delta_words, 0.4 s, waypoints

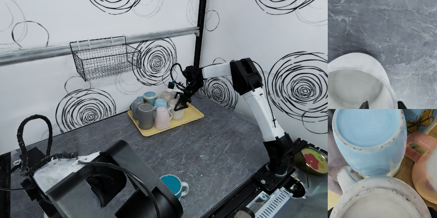R 66 540 891, -64 77 -2, 1 3 100, 90. L -272 529 315, -17 92 36, 65 -17 74, 29. Camera 615, 0 54 84, 100 0 0

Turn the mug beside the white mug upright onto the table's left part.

R right 43 up 124 near 51 tipnear 14 cw 6 tipleft 6 close 41 L right 33 up 100 away 58 tipaway 19 cw 2 tipright 20 open 11
